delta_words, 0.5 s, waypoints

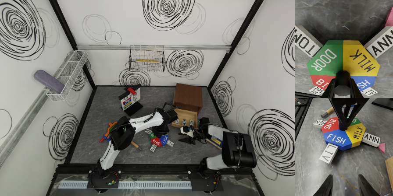R 236 832 340, -84 53 9, 10 0 99, 40. L 90 825 356, 0 100 0, 97 1 26, 26. Camera 894, 1 77 64, 100 -1 0

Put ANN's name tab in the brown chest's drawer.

R tipaway 0 open 1 L right 1 down 2 cw 39 close 7
